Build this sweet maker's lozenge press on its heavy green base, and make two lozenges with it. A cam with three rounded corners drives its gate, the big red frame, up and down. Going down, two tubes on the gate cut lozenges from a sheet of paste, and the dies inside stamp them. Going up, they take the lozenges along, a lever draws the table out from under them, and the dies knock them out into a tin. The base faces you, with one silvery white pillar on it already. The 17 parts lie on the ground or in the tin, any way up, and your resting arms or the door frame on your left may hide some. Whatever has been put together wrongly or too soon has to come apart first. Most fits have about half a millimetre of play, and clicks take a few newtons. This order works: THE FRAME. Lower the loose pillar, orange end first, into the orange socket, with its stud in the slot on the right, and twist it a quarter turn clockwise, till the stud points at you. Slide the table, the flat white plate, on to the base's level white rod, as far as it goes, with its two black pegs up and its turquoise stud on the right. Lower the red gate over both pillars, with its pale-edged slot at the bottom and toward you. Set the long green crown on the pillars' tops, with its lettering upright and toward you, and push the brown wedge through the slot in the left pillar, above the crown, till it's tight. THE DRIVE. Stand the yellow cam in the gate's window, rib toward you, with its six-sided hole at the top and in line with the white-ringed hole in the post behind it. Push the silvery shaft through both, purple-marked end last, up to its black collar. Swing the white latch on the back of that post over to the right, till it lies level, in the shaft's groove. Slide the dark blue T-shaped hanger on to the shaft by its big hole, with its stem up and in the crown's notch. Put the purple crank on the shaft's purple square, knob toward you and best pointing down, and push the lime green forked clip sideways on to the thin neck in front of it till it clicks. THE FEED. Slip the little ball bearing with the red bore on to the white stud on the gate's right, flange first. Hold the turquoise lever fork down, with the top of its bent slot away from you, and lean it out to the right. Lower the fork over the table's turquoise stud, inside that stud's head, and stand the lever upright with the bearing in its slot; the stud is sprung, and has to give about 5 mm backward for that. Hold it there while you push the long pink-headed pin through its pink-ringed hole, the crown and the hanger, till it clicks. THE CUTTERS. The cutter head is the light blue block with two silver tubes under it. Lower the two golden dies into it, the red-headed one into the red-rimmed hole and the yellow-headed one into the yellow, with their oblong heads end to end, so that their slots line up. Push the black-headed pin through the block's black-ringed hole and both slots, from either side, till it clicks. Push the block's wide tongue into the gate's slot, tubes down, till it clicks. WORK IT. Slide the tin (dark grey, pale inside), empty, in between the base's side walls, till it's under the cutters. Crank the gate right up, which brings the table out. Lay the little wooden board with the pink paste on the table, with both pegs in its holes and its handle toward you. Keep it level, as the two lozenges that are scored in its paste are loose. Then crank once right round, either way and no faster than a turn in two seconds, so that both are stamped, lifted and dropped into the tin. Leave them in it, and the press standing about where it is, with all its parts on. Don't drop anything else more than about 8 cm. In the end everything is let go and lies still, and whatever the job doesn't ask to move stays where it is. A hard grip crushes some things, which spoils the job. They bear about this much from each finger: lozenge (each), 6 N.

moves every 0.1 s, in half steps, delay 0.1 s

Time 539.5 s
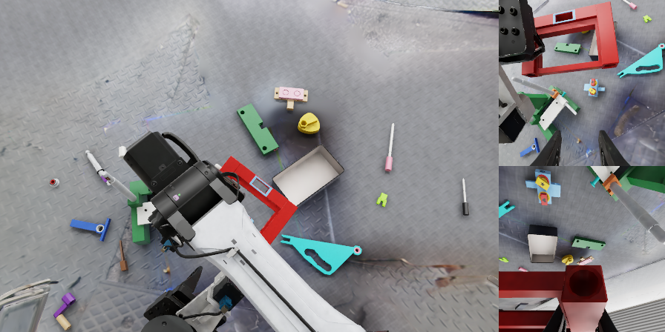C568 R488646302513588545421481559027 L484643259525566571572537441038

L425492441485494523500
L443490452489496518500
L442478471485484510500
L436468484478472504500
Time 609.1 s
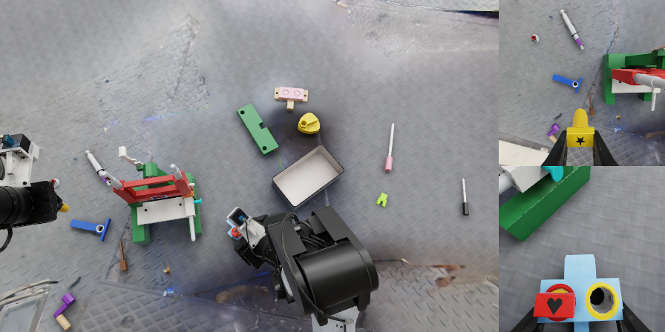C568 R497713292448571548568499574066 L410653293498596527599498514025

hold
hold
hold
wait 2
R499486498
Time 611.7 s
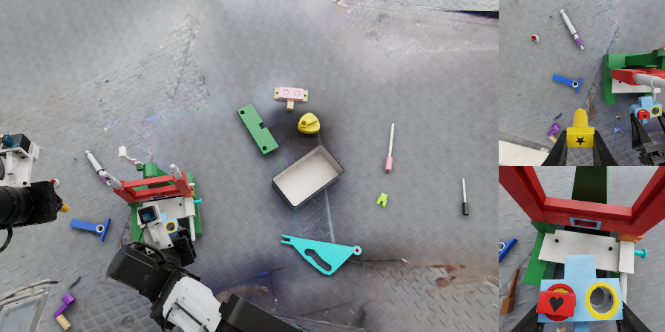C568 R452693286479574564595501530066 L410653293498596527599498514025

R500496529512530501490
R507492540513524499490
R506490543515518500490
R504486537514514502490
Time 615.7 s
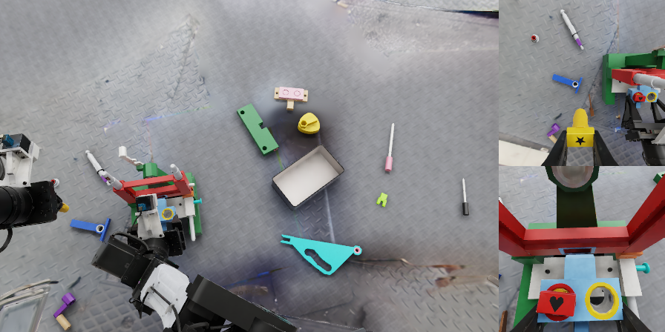C568 R450695295491568573599500513066 L410653293498596527599498514025

R500506492492496498490
R503510490492496498490
R505516489491496495490
R505520489491494495490
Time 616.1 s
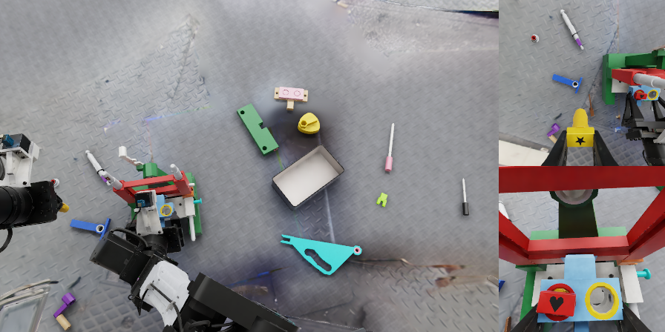C568 R449693297490567574599502512066 L410653293498596527599498514025

R504520487491494495490
R507522483490494493490
R506524479490494493490
R506524479490494493490
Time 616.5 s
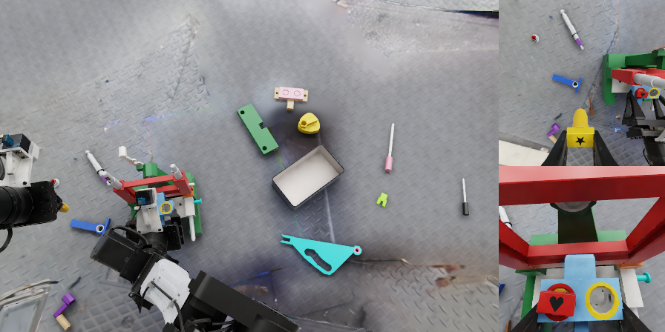C568 R449693298490566574599502512066 L410653293498596527599498514025

R506524479490494493490
R506522479490494493490
R505522481489494495490
R507522481489494495490
R507522483489496495490
R507520483489496495490
R509520484491496495490
R508518486491496495490
R508518486491498495490
R508518488491498495490
R508518488491498495490
R508518488493498496490
R506516487493496496490
R508516488493498496490
R508516488493498496490
R508516488493498496490
R507516490493498496490
R507516490493498496490
R507516490493498496490
R507516490493498496490
R507514490493498496490
R505510491495498496490
R504508493495498496490
R503504497
R502504492
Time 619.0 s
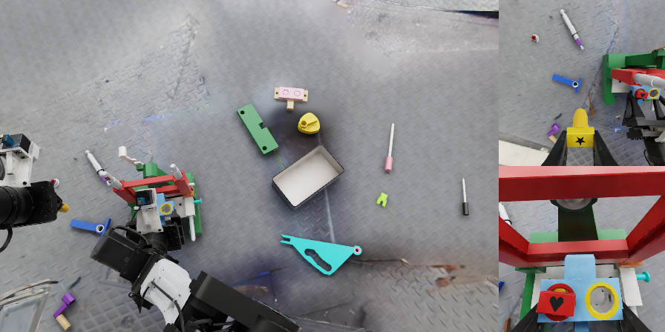C568 R449693298490567573599501512066 L410653293498596527599498514025

R503504488
R502504486
R504504485
R504506487
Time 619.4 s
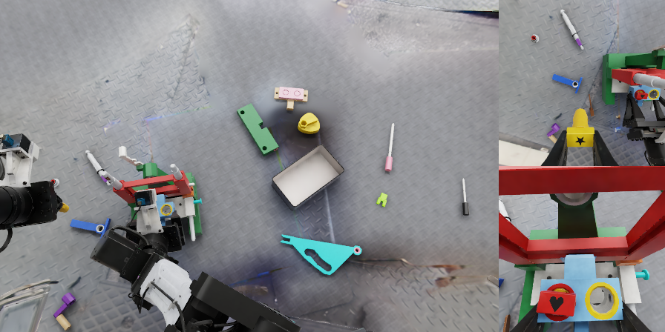C568 R451695295490571570599499514066 L410653293498596527599498514025

R491482510513506506490
R486474519516506509490
R484476518516506509490
R487476517515506506490
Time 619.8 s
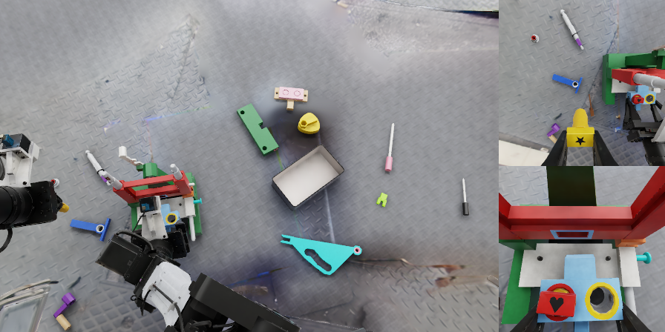C568 R452698293491574566599498515066 L410653293498596527599498514025

R487476517515506506490
R484476518517506507490
R484476518517506507490
R484476518517504507490
R487478515515504506490
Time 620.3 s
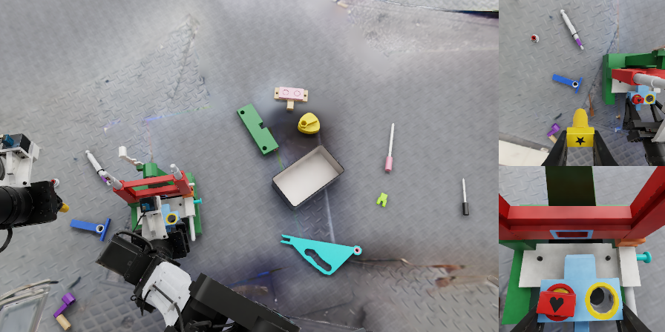C568 R452698293491574566599498515066 L410653293498596527599498514025

R487478515513504506490
R487478515513504506490
R489480518510504507490
R491480518509504507490
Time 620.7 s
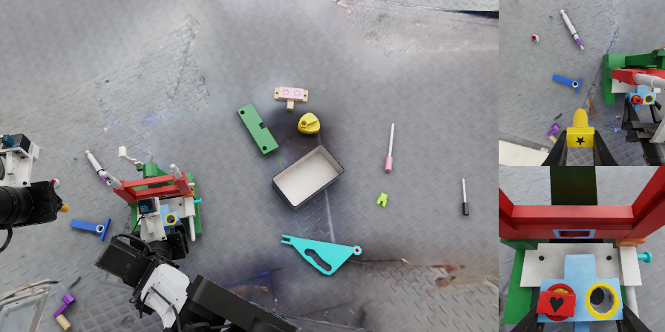C568 R451698292492573568599497515066 L410653293498596527599498514025

R493480517509504507490
R494480515507504506490
R496482513507504504490
R497484512505502504490
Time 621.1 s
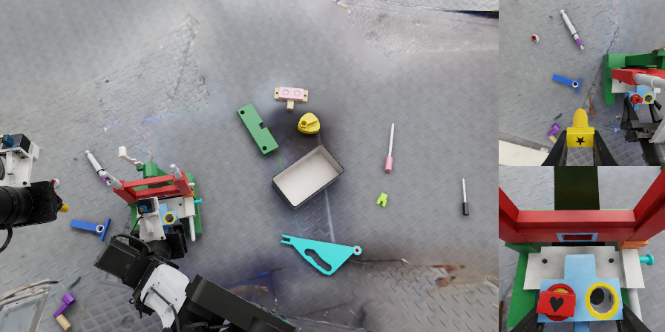C568 R451697293491572569599499515066 L410653293498596527599498514025

R497486510
R496488505
R497490503
R498492501
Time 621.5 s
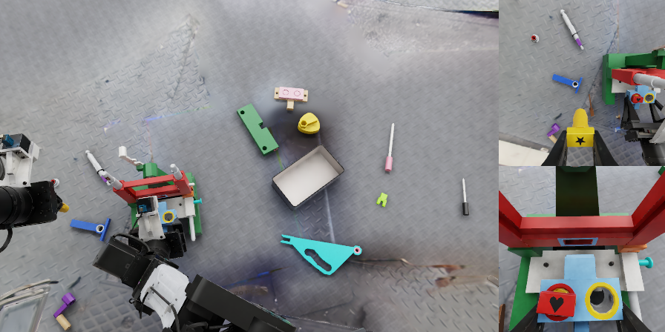C568 R450697294491571570599499514066 L410653293498596527599498514025

R498494501
R498494499
R498494499
R498494499
R499494502
R498494501
R498494499
R498494499
R500496500
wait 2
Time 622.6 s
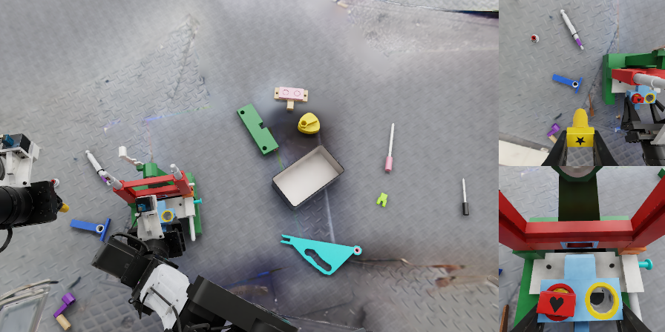C568 R450695294490570571599500514066 L410653293498596527599498514025

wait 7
R500504500
R501504502
R501504504
R501506504
R500506506
R500506508
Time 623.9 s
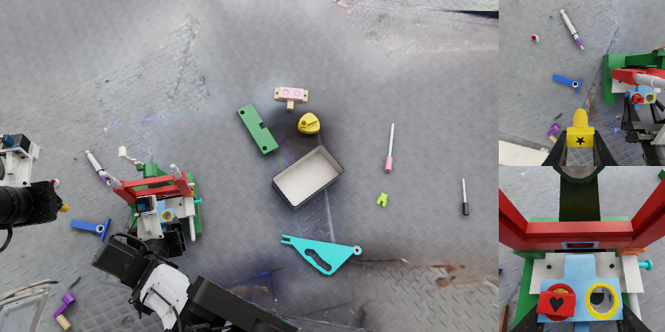C568 R450695294490570571599500515066 L410653293498596527599498514025

R499508510
R499508510
R498508508
R496508507
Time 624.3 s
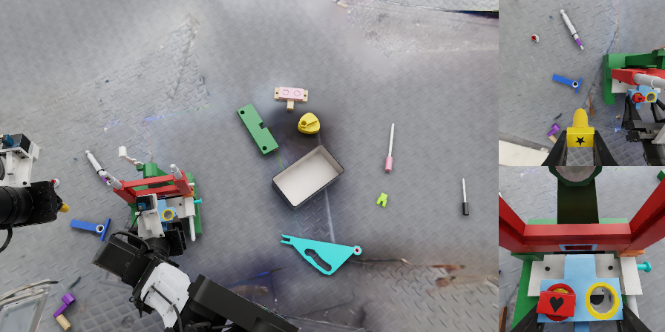C568 R450695295490570571599499515066 L410653293498596527599498514025

R496508505
R496508505
R497510503
R497510503
R498512501
R499512498
